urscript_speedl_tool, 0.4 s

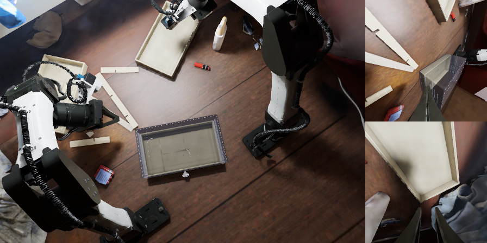R 28 766 482, -12 97 20, -64 -23 74, 26. L -185 757 150, 70 71 7, 71 -70 8, 0. Camera 856, 0 98 19, 100 0 0

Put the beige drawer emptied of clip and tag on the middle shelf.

speedl(in_tool([0.044, -0.028, 0.017, 0.16, 0.09, -0.39]), a=5) # right
rq_move(184) # right
speedl(in_tool([0.000, 0.000, 0.000, 0.00, 0.00, 0.00]), a=5) # left
rq_move(255) # left
